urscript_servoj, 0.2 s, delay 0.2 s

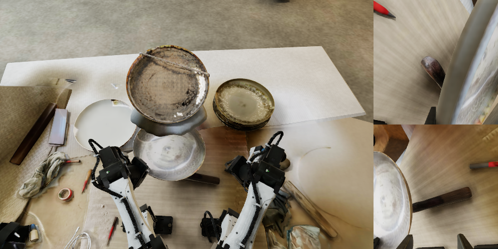R joints -28 55 61 -81 -32 13, 184 -157 213, 44 36 -82, -46 -69 -56, 45. L joints 33 52 49 -74 33 -24, 179 169 165, 45 -35 -82, 66 -49 57, 7. Camera -102 7 986, 52 1 -85, 5 -100 1
servoj([-0.4850, 0.9534, 1.0564, -1.4118, -0.5583, 0.2285]) # right
rq_move(132) # right
servoj([0.5766, 0.9147, 0.8502, -1.2841, 0.5677, -0.4170]) # left
rq_move(237) # left

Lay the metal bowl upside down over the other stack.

servoj([-0.5235, 0.8997, 0.9962, -1.4725, -0.6518, 0.2822]) # right
rq_move(134) # right
servoj([0.3683, 0.8153, 0.7135, -1.0224, 0.7049, -0.6257]) # left
rq_move(255) # left
